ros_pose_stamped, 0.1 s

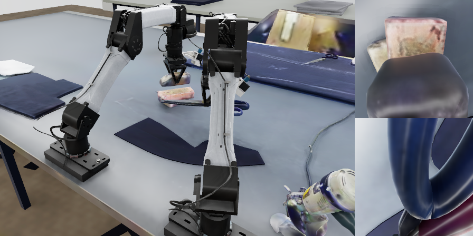R 343 4 123, -23 11 -97, -80 -59 12, 25. L 466 225 112, -1 0 -100, -58 -81 1, 52. Camera -377 -412 535, 70 52 -50, 59 -80 0
right_pose: {position: {x: 0.3429, y: 0.0042, z: 0.1232}, orientation: {x: 0.882, y: -0.454, z: -0.128, w: 0.002}}
right_gripper: {position: 0.0252}
left_pose: {position: {x: 0.4659, y: 0.2254, z: 0.1119}, orientation: {x: 0.952, y: -0.307, z: -0.006, w: 0.004}}
left_gripper: {position: 0.0522}

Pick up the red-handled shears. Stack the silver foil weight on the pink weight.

right_pose: {position: {x: 0.3289, y: 0.0316, z: 0.1670}, orientation: {x: 0.919, y: -0.380, z: -0.090, w: -0.045}}
right_gripper: {position: 0.0000}
left_pose: {position: {x: 0.4773, y: 0.2280, z: 0.1152}, orientation: {x: 0.950, y: -0.311, z: 0.031, w: -0.010}}
left_gripper: {position: 0.0115}
